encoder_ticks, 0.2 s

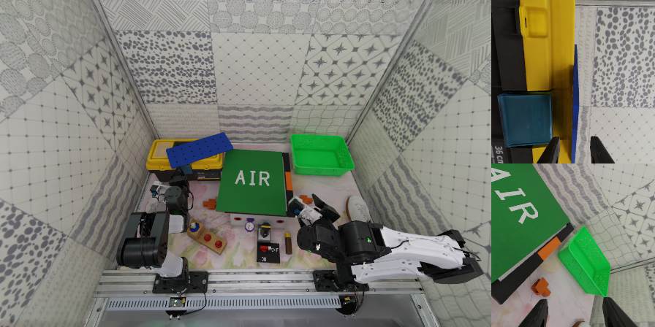R joints 84 57 63 -68 68 7, 177 -146 304, 94 7 -34, 32 -58 75, 49. L joints 2 86 20 68 -10 -90, 395 350 183, 98 21 1, -1 1 100, 28. Camera -132 80 886, 63 -2 -77, -1 -100 2
3003,2693,2761,1280,2821,2123,49,2072,3031,2274,2820,1931,1028,28

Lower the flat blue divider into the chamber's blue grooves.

3003,2693,2761,1280,2820,2123,50,2046,3040,2287,2812,1878,1034,28
